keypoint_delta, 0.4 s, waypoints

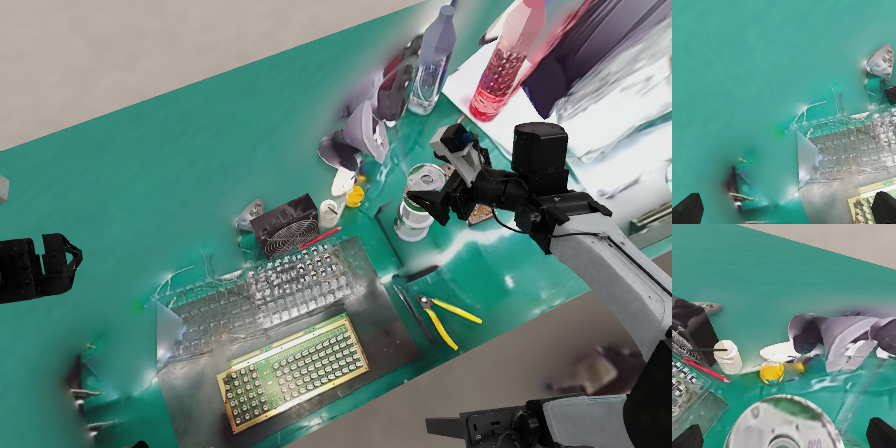R 155 619 374, -72 49 49, 55 -2 83, 93. L -372 497 177, -6 88 48, 99 -1 14, 94. Camera 817, 0 91 42, 100 0 0

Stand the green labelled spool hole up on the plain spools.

R506506495499502496507507502 L500500500504500500495500499
